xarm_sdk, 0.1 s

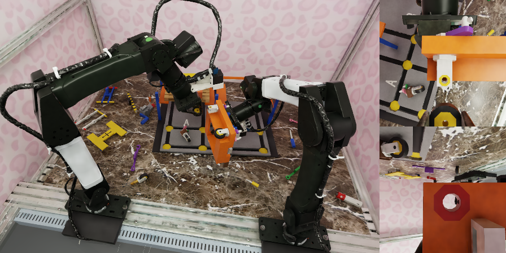R 262 -34 156, -31 81 -49, -93 -37 -3, 31. L 233 20 265, 18 -45 -87, -93 -36 0, 31. Camera -278 -32 746, 67 10 -74, 15 -99 0
right.set_servo_cartesian([262.4, -33.6, 156.2, -177.0, 60.6, -65.8])
right.set_gripper_position(271)
left.set_servo_cartesian([232.6, 20.1, 264.9, -179.9, -29.0, -68.8])
left.set_gripper_position(274)

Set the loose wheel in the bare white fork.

right.set_gripper_position(0)
left.set_servo_cartesian([233.3, 20.0, 269.0, -179.3, -29.6, -69.0])
left.set_gripper_position(0)
